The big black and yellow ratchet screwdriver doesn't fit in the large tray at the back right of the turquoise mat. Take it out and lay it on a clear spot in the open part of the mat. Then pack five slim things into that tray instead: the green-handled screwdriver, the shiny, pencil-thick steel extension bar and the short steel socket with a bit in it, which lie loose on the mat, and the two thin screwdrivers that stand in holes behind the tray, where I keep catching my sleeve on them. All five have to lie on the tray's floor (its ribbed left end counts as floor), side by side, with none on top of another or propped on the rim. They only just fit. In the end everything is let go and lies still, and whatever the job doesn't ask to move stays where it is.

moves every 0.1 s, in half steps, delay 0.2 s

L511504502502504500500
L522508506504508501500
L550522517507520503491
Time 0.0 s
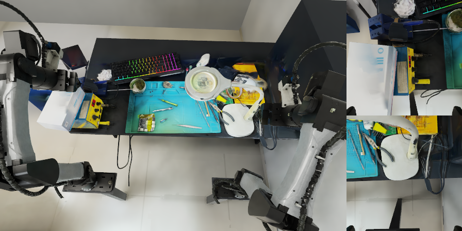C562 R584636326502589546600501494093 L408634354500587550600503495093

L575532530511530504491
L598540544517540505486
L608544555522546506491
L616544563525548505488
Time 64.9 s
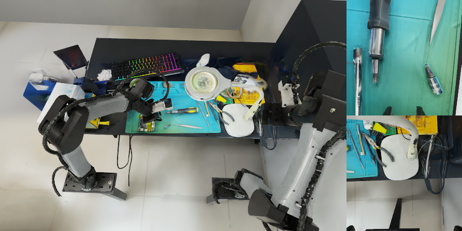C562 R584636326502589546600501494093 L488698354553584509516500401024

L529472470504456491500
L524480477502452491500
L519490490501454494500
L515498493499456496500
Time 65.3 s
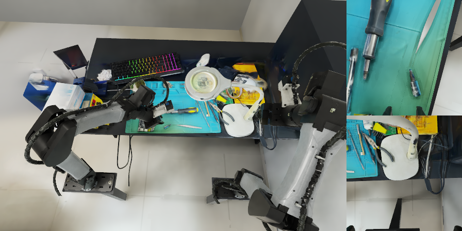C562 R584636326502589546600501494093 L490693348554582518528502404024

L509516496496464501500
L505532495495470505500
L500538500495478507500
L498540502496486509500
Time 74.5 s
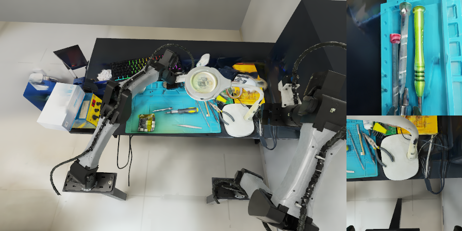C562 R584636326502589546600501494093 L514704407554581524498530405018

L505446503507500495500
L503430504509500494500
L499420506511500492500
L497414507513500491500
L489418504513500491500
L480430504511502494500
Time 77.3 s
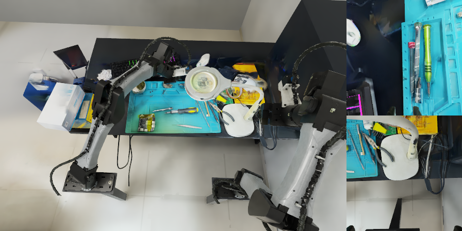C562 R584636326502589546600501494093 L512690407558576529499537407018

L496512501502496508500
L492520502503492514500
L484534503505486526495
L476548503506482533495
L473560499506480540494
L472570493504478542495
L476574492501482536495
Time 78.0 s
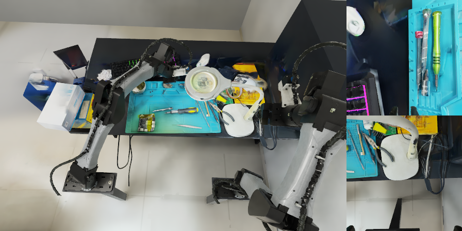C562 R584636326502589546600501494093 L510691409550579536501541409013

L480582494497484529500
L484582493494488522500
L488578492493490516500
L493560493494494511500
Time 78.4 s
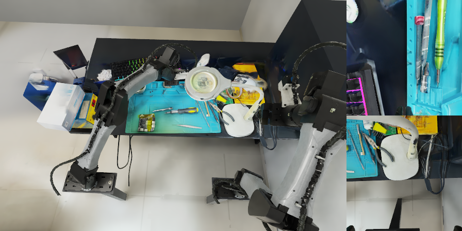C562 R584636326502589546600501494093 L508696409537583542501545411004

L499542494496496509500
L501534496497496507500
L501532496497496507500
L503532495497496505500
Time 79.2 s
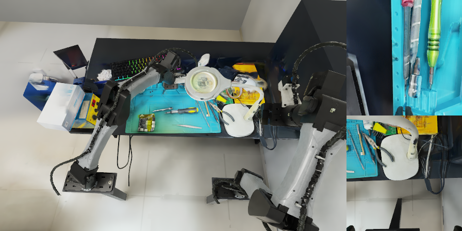C562 R584636326502589546600501494093 L507703408532585541501543410004

L508502500
L508496498
L507496493
L504496491
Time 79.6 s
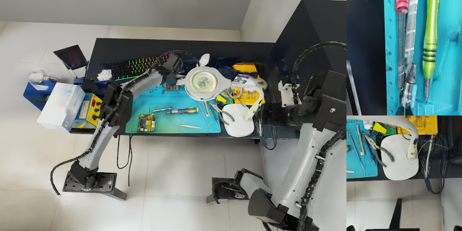C562 R584636326502589546600501494093 L509704408531585542501544410004

L502496491
L499496494
L497498496
L498482498500500500500
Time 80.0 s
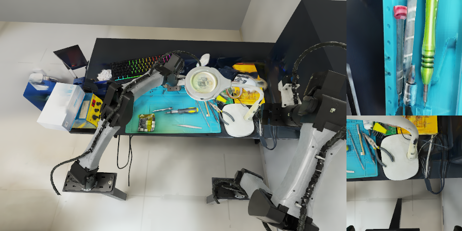C562 R584636326502589546600501494093 L510704407531585542502544410004

L498466500502502498500
L500448502507502495500
L501428506511502492500
L501418506513500491500
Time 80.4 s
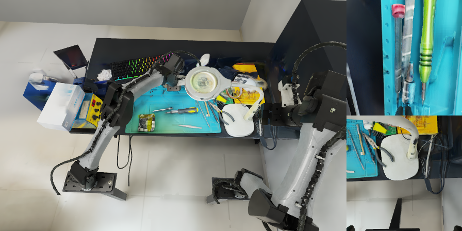C562 R584636326502589546600501494093 L510704407531586541501543410004

L500410508512502490500
L497406507514502489500
L495408507514502489500
L493418503513502491500
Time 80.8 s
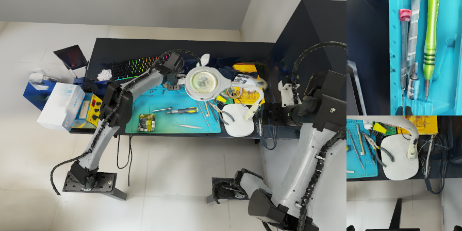C562 R584636326502589546600501494093 L510701407532585543502544410004

L493428505511502492500
L495438505511502492500
L497446505509502494500
L499448504509502494500
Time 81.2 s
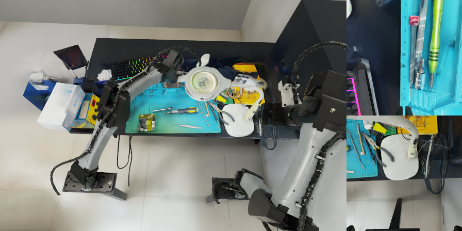C562 R584636326502589546600501494093 L510696407533583544503546411004

L499446506509502492500
L499446506509502492500
L499446506509502492500
L499450506509502494500
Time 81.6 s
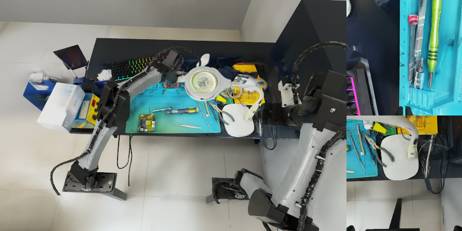C562 R584636326502589546600501494093 L510696407533583544503546411004

L499464506507502495500
L499486506
L496506503
L494516501
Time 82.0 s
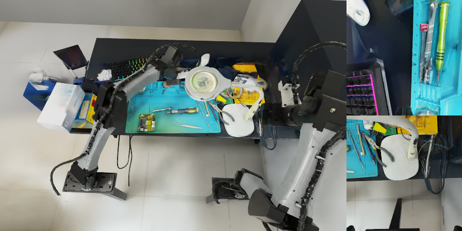C562 R584636326502589546600501494093 L510689407536581547503550413004

L496514501
L500508502
L502504502
L502504502
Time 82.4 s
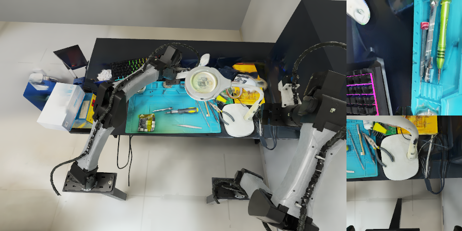C562 R584636326502589546600501494093 L510689407536580547503550413004

L502504502
L502504502
L502504502
L502504502
L502504502
L502504502
L502506500
L500508500
L500510498
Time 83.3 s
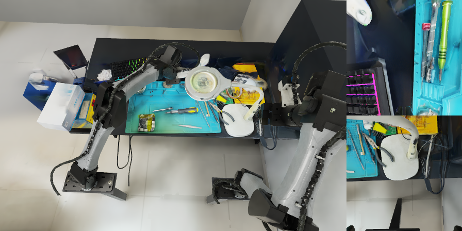C562 R584636326502589546600501494093 L510688408536580548503550414004

L500510498
L500508498
L500506498
hold
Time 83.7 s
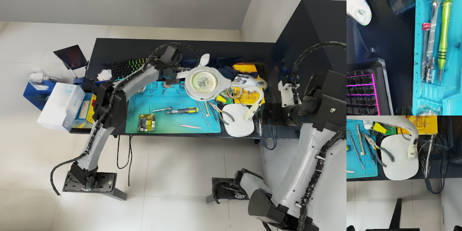C562 R584636326502589546600501494093 L510689408536580548503550413004

hold
L497492494500500498500
L494482489499500496500
L485480472496500489505
L476472458491498483505
L464454442489496476509
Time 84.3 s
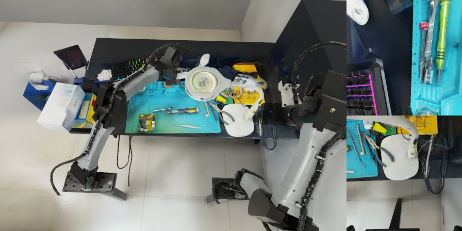C562 R584636326502589546600501494093 L510691407536581546503549413004

L464430440490496467507
L460428430487494462509
L459438424484496458505
L454456411478496457505
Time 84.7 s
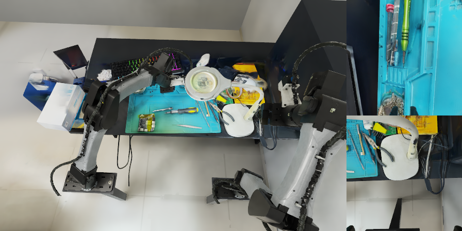C562 R584636326502589546600501494093 L503694396540584537506538408014

L453470403473496456500
L455482403470496459500
L460490406470496461500
L474504428474496468500
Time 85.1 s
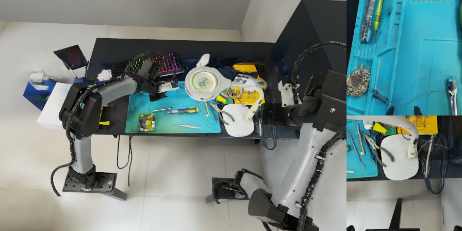C562 R584636326502589546600501494093 L493693381552581527515522404019

L483516442475498478500
L496512468483500485500
L501506482490500490500
L500500490495500493500
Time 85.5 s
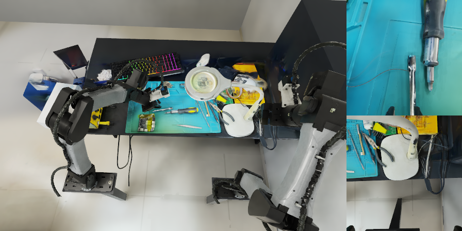C562 R584636326502589546600501494093 L487698370560578516520505402019

L498504488495500497500
L496504489493500497500
L494506489
L494506489
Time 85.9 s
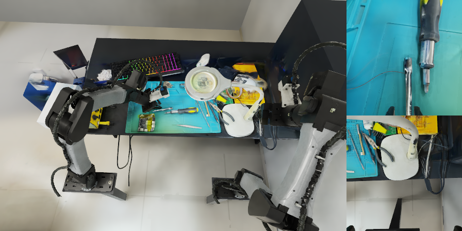C562 R584636326502589546600501494093 L487697370563576515519503402019

L494506489
L496504491
L497502493
L499498496
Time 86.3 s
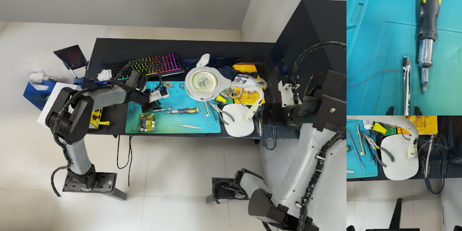C562 R584636326502589546600501494093 L487698369563576514519502402019

hold
hold
hold
L506506501
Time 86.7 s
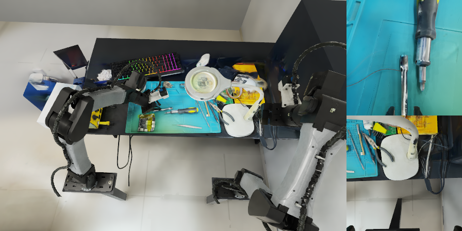C562 R584636326502589546600501494093 L487698369564576513520500402019

L513516502
L521530504
L527544505
L525544505
L523536504
L517520505506500501500
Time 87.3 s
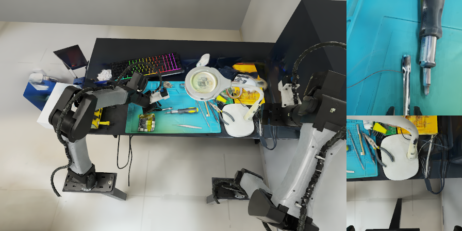C562 R584636326502589546600501494093 L488703369563576512521498402019

L514510508506500501500
L509506506506500501500
L509506504
L509508502505500503495
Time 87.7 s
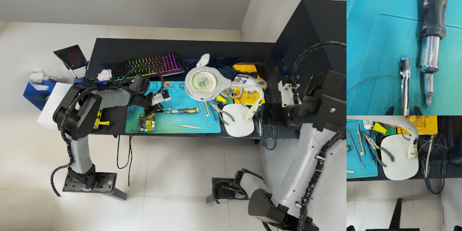C562 R584636326502589546600501494093 L489705369564576512521498402019

L506510501503500504495
L506510501503500504494
L502508502502500502494
L500504502502500502495
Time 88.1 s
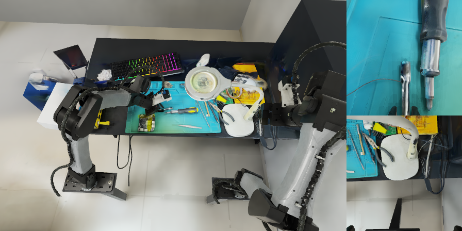C562 R584636326502589546600501494093 L490705369564576513520500402015

L498504500500500502495
L500484502502500500495
L503466504506500497495
L503450507509500494495
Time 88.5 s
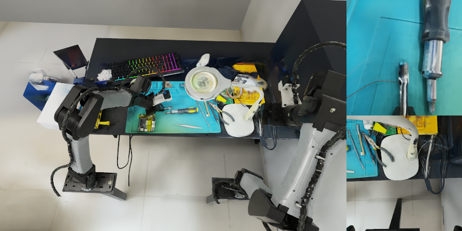C562 R584636326502589546600501494093 L491706370564576514520501402008

L506436509513500493507
L506428511515500491500
L506424509515502491500
L512428512515502491500
L518432517515504491500
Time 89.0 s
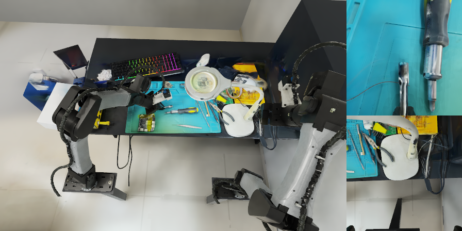C562 R584636326502589546600501494093 L491703371564575517521504402008

L541440535515506493500
L563442553515510495500
L585454569516514497500
L589478571511514502500
